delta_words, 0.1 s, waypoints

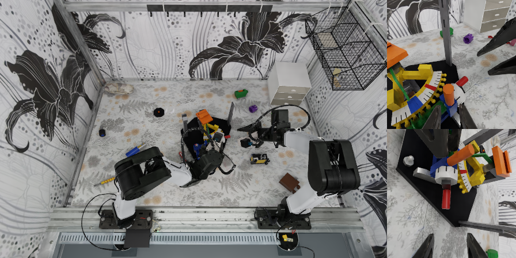R 208 819 466, -75 57 35, -21 -69 69, 40. L 101 816 419, 42 34 84, 89 3 -46, 20. Camera 903, -1 86 52, 100 1 0

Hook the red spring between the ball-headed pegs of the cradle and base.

R right 0 tipaway 0 close 1 L left 6 up 24 near 10 tipaway 2 ccw 1 tipright 3 open 1
